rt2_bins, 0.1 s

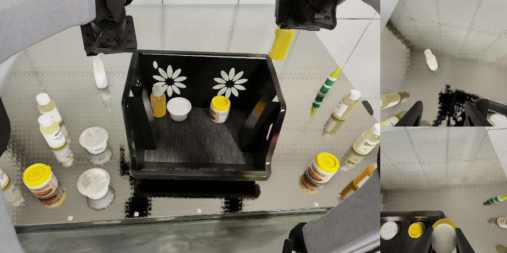R 420 -279 283, 70 -10 -71, -14 -99 1, 27. L 479 99 198, 65 15 -74, 18 -98 -4, 55. Camera -74 3 556, 63 -12 -76, -12 -99 5

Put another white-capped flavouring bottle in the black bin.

0 128 139 125 128 128 133 255 135 135 122 128 127 126 103
